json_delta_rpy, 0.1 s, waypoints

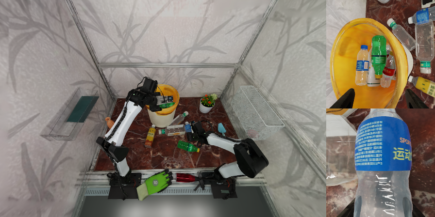R 294 -169 33, 47 14 -87, 14 -99 -8, 54. L 371 74 344, 51 -42 -74, -84 -9 -53, 66. Camera -122 68 888, 64 -1 -77, -1 -100 1

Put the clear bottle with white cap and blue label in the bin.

{"right": {"position": {"x": -0.7, "y": 0.2, "z": 55.0}, "rotation": {"roll": 0.3, "pitch": -0.9, "yaw": 0.1}, "grip": 0.53}, "left": {"position": {"x": -35.5, "y": -21.1, "z": -3.6}, "rotation": {"roll": -2.1, "pitch": 2.0, "yaw": -5.6}, "grip": 0.73}}
